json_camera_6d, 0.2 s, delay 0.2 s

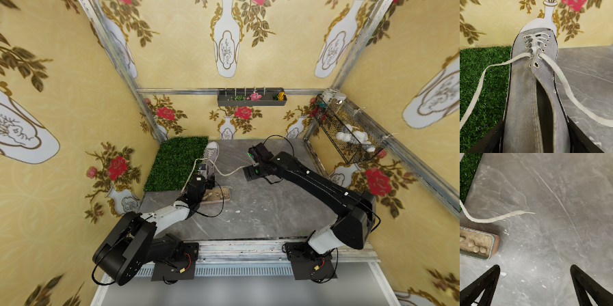R 124 101 701, -17 25 95, 94 -25 23, 91. L -129 120 773, 13 -45 88, 99 8 -10, 69. Camera 789, -1 -64 -77
{"right": {"position": [0.124, 0.101, 0.701], "rotation": [-0.297, -0.935, 0.194, 0.940, -0.251, 0.229], "gripper": 0.091}, "left": {"position": [-0.129, 0.120, 0.773], "rotation": [0.029, -0.887, -0.460, 0.992, 0.084, -0.099], "gripper": 0.069}}

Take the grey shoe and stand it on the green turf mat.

{"right": {"position": [0.089, 0.127, 0.716], "rotation": [-0.676, -0.718, -0.164, 0.548, -0.639, 0.539], "gripper": 0.092}, "left": {"position": [-0.237, 0.105, 0.822], "rotation": [0.027, -0.935, -0.354, 0.996, 0.054, -0.066], "gripper": 0.028}}
